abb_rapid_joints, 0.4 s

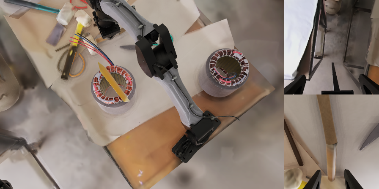R joints -7 145 138 -79 0 104, 498 -292 52, 6 0 -100, -93 36 -6, 41. L joints 13 77 98 -85 8 11, 272 274 293, 44 -3 -90, 0 -100 3, 92. Camera 63 -15 940, 19 -20 -96, -73 -68 0
T_ROB_R: MoveAbsJ [-7.2,144.5,138.0,-79.3,0.3,103.7], vmax, fine, tool0;
T_ROB_R: g_MoveTo 40.6;
T_ROB_L: MoveAbsJ [13.3,77.0,97.9,-85.1,7.7,11.2], vmax, fine, tool0;
T_ROB_L: g_MoveTo 92.0;

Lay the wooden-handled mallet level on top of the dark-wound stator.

T_ROB_R: MoveAbsJ [-7.3,147.2,139.7,-78.7,0.4,105.0], vmax, fine, tool0;
T_ROB_R: g_MoveTo 40.8;
